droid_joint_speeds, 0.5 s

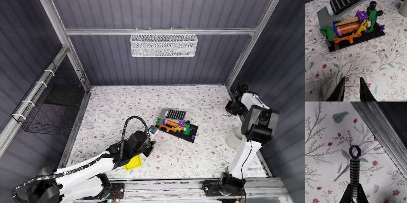R joints -20 120 94 -49 5 18, 428 -476 58, 20 -17 -97, -63 -78 1, 13. L joints -53 60 32 -10 -6 -4, 208 55 134, 55 -57 -61, -72 -70 0, 24. Camera -123 62 872, 63 -1 -78, -2 -100 0

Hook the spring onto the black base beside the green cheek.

[0.28, -0.61, -0.72, 0.47, 0.18, -0.21, 1.00, 0.00, 0.00, 0.00, 0.00, 0.00, 0.00, 0.75]
